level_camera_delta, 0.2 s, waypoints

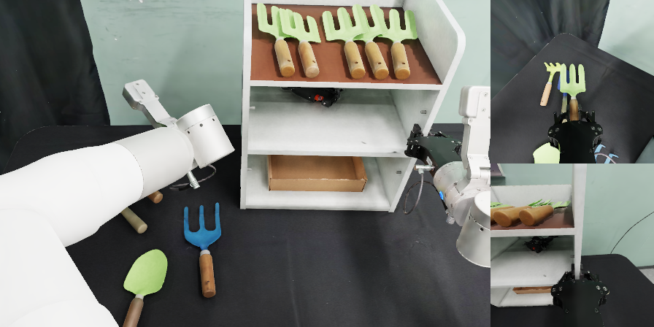R 324 502 567, 1 21 98, 100 0 -1, 11. L -185 641 562, -54 77 34, 68 17 71, 21. Camera 719, 2 72 69, 100 -3 0

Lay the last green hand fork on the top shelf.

R500500500500500500489 L505480505502506498479
